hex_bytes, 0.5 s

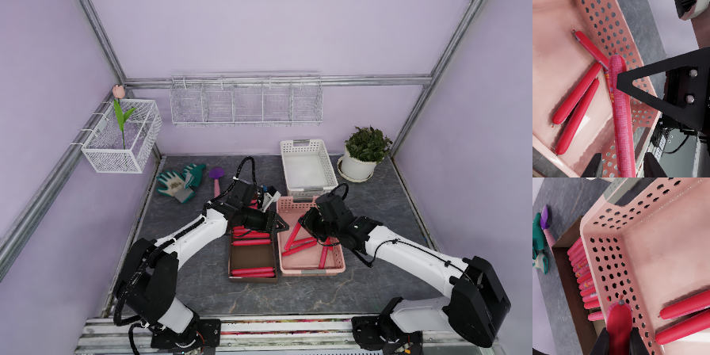R 121 733 413, -47 71 52, 68 67 -31, 16. L 54 712 382, 84 54 3, 50 -75 -44, 32. Camera 870, 0 77 64, 100 0 0

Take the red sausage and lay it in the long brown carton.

8057F67FD80A7F77F9E617FE809800800800800A92
